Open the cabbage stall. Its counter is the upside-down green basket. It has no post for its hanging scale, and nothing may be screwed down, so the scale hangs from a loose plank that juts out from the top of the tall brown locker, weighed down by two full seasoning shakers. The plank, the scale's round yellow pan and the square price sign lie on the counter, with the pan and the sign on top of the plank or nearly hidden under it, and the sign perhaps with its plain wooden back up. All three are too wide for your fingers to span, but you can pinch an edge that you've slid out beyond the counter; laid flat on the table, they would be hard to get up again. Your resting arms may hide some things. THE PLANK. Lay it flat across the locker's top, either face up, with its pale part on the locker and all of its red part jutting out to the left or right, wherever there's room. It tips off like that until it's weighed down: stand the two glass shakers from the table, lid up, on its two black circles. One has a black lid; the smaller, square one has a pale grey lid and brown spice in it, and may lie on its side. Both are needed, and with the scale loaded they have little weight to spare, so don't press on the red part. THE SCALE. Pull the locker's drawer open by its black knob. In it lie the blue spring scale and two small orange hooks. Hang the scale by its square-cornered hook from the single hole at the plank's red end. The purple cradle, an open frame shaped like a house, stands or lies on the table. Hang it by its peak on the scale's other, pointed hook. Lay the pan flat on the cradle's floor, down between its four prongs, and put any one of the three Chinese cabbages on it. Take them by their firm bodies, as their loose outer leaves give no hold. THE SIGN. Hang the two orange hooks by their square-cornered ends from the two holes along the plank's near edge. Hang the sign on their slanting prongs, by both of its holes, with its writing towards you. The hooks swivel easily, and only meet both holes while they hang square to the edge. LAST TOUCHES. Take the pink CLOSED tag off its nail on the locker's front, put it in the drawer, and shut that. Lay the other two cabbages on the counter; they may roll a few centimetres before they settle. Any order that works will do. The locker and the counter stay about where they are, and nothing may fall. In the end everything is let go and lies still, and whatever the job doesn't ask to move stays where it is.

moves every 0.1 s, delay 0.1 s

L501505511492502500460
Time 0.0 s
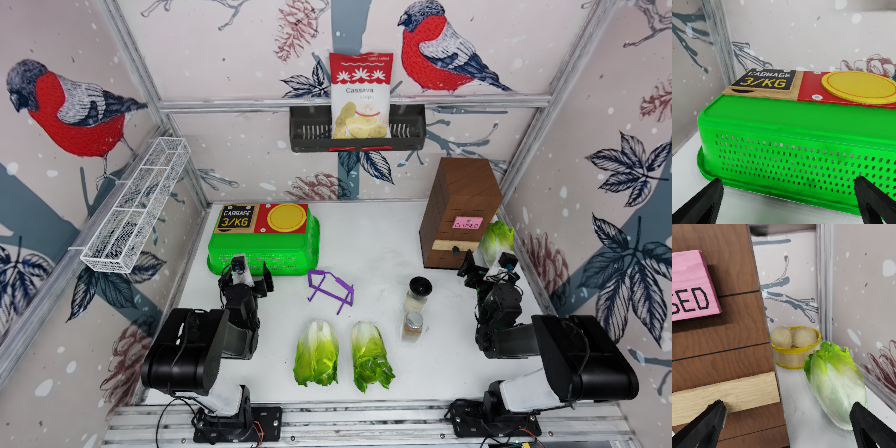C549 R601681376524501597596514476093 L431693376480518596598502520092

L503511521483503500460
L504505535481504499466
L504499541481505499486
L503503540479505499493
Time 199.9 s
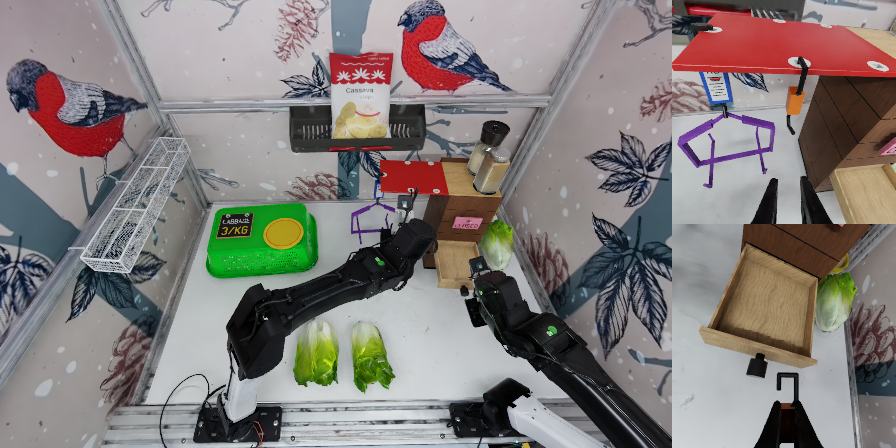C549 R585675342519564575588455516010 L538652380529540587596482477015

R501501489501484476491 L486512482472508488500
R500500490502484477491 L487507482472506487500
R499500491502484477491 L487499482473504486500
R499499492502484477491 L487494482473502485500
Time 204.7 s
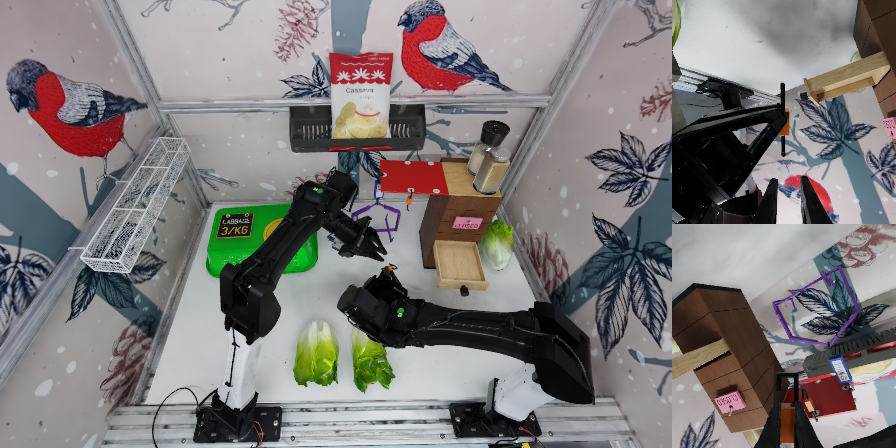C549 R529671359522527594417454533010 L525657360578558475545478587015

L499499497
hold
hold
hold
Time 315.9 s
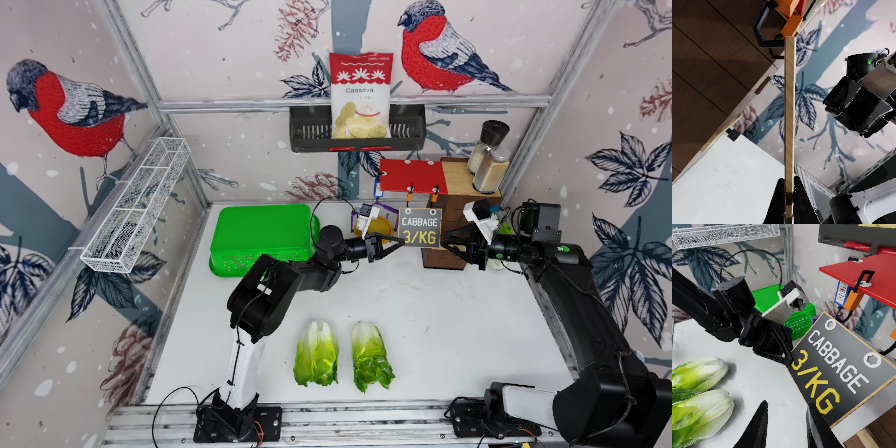C549 R560646364416533543548506588029 L539663375599486507496433426004

L500518502497502502496
L500517502497502503496
L500517501496502503496
L501513496496503503496
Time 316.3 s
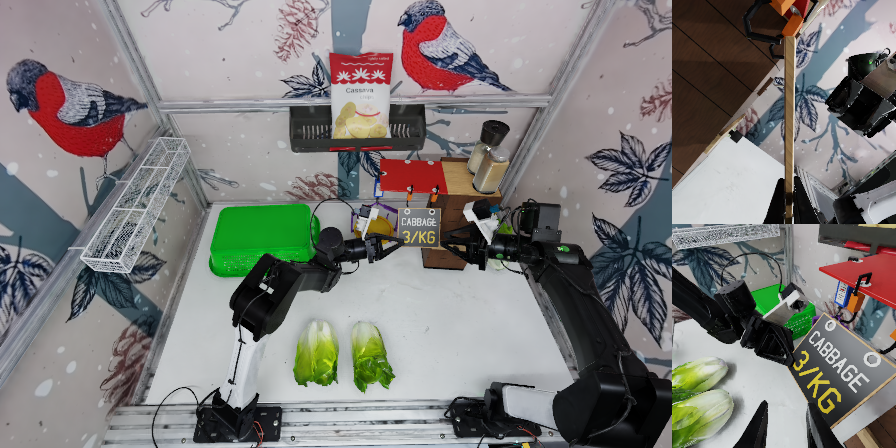C549 R560646364416533543548506588029 L539664376599485508496434425004

L502510492496503503496
L502508489496504504496
L501506487496504504496
L500505488496504504496
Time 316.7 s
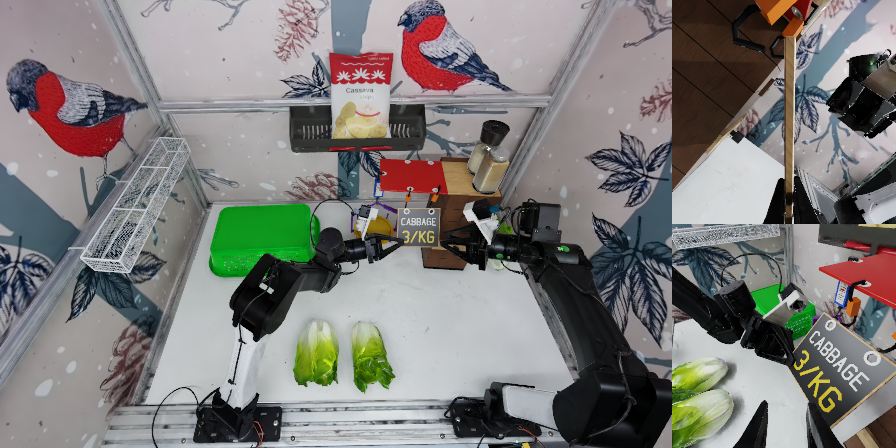C549 R560646364416533543548506588029 L539665376598485509497433426004

L500503488497504503496
L501501489497504503496
L501502489497504503496
L501502489497504503496
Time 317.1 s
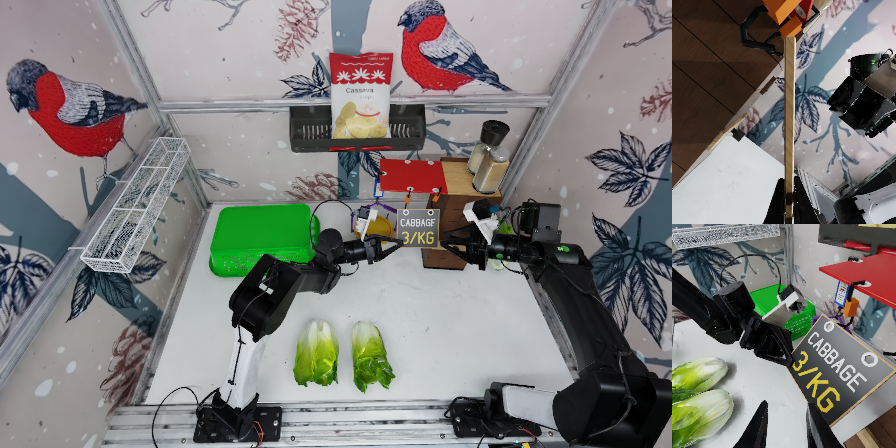C549 R560646364416533543548506588029 L539665376598485510497433426004

L501502489497504503496
L501502491498504503496
L501503493498504503496
L501506496498503502496
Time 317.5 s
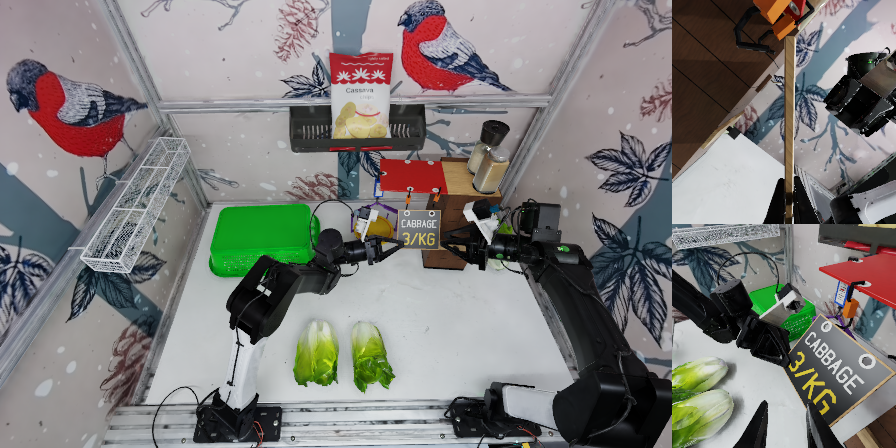C549 R560646364416533543548506588029 L539664374599487508496432427004

L501506498
L500504499
L500503500
L500502500
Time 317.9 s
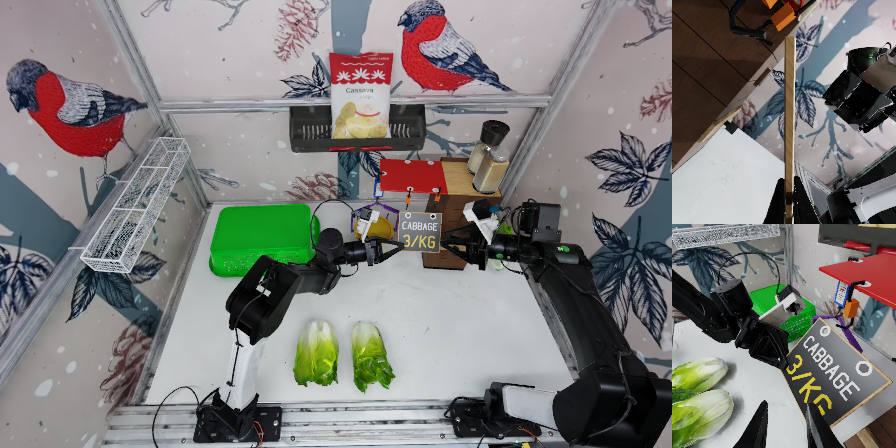C549 R560646364416533543548506588029 L539664373599488506496431428004

L500502501
L500502501
hold
hold
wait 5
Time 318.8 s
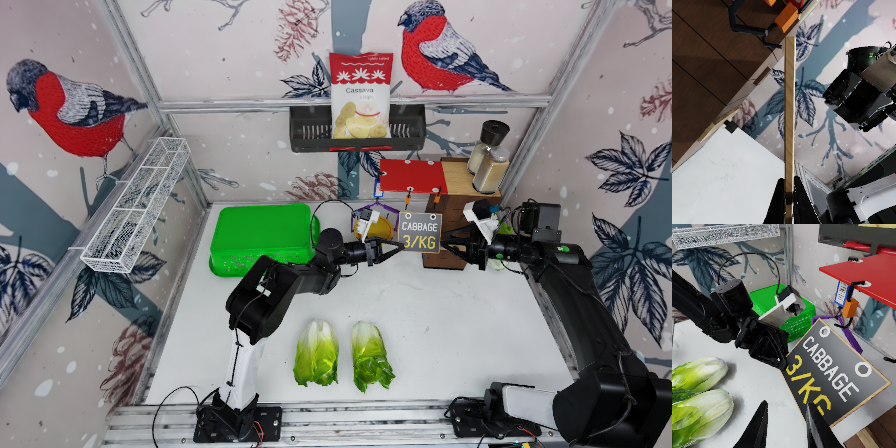C549 R560646364416533543548506588029 L539664373599488506496431428004

hold
hold
hold
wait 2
L500502501
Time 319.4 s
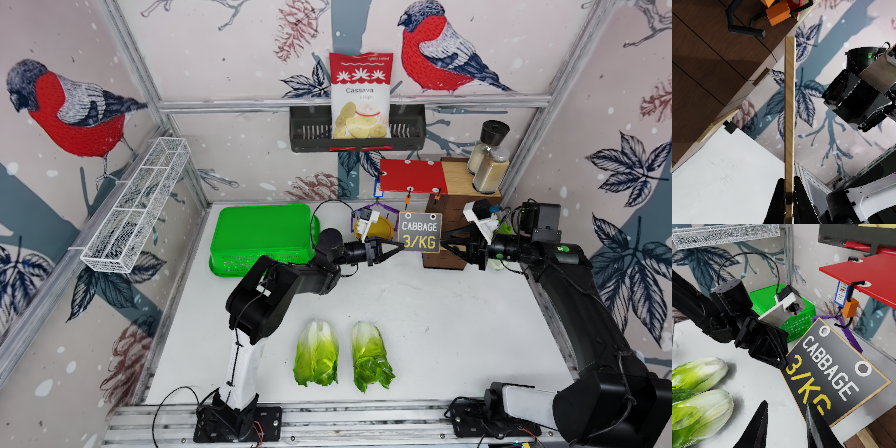C549 R560646364416533543548506588029 L539664373599487506496431428004

L500502501
L500502501
L500502501
L500502501
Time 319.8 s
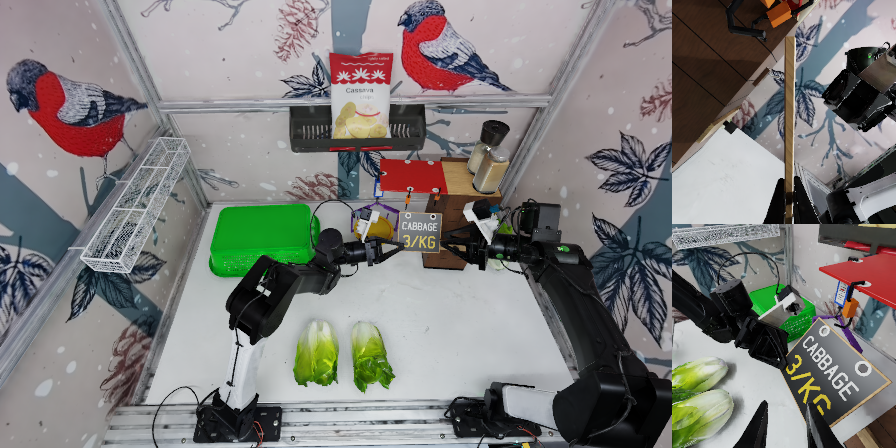C549 R560646364416533543548506588029 L539665373599487506496431428004

hold
hold
hold
hold
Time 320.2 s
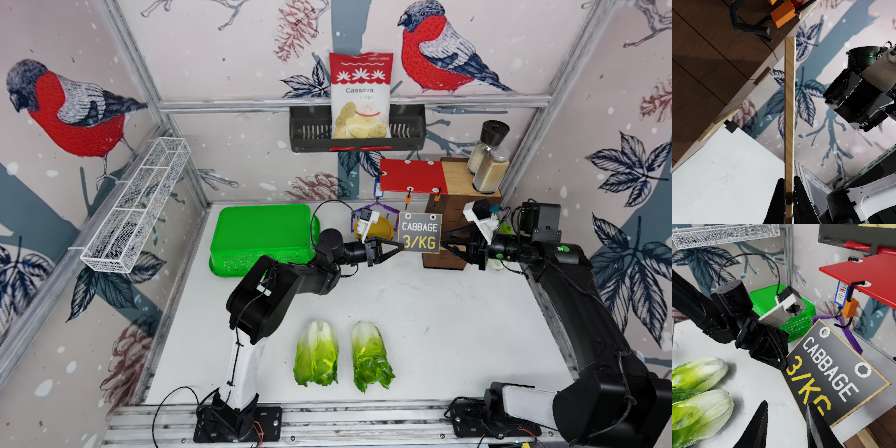C549 R560646364416533543548506588029 L539665373599488506496431428004

hold
hold
hold
hold
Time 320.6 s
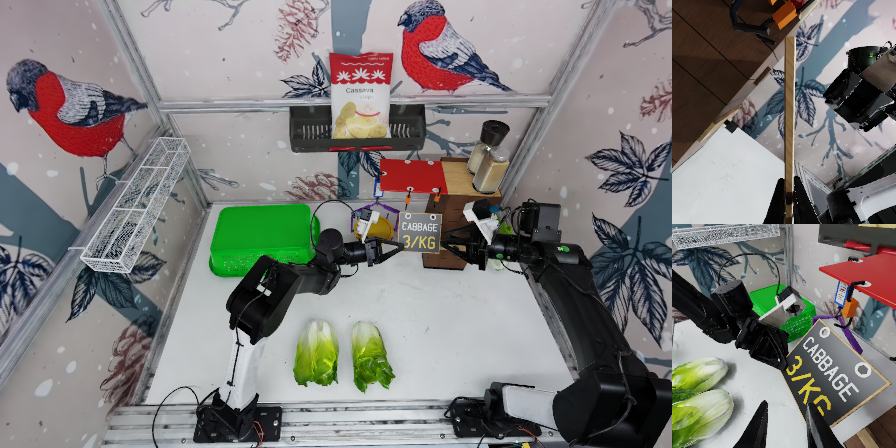C549 R560646364416533543548506588029 L539665373599488506496431428004

hold
hold
hold
hold
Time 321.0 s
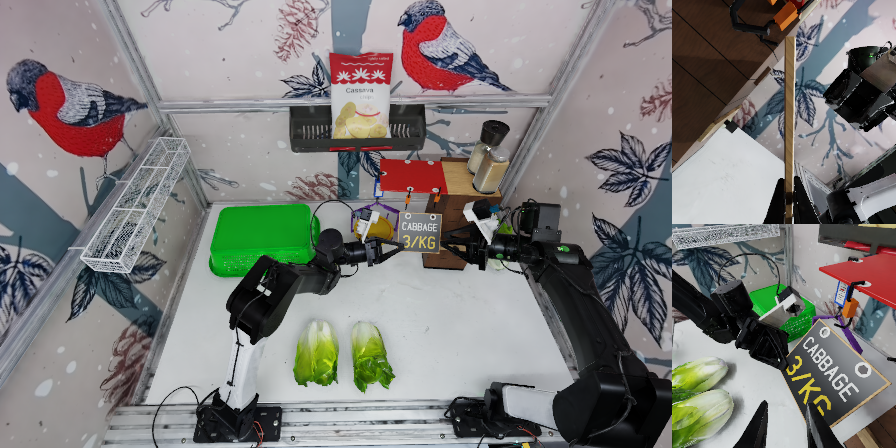C549 R560646364416533543548506588029 L539665373599488506496431428004

hold
hold
hold
hold
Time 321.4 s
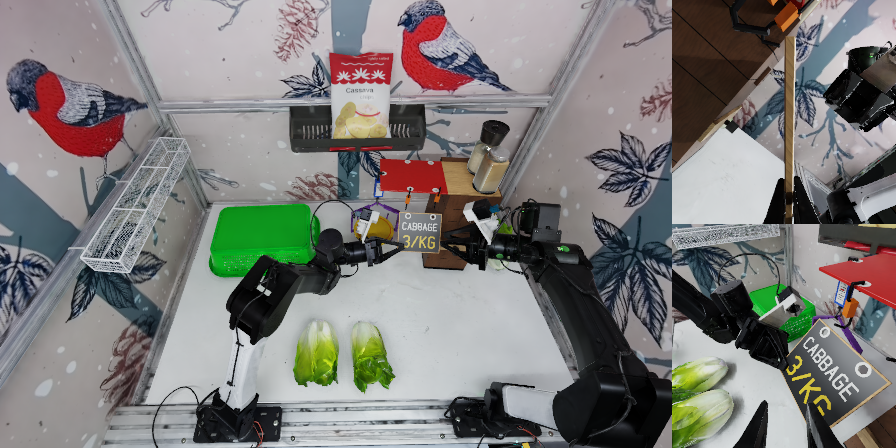C549 R560646364416533543548506588029 L539665373599488506496431428004

hold
hold
hold
hold
